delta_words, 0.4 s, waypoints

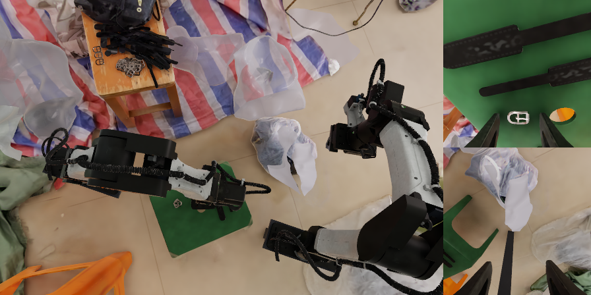R 387 777 167, 0 100 -1, 99 0 -14, 58. L 24 946 52, -1 100 0, 3 0 -100, 43. Camera 1239, 9 98 20, 100 -9 0

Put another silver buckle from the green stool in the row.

R right 0 tipaway 0 open 1 L left 1 down 1 away 2 tipaway 0 open 1
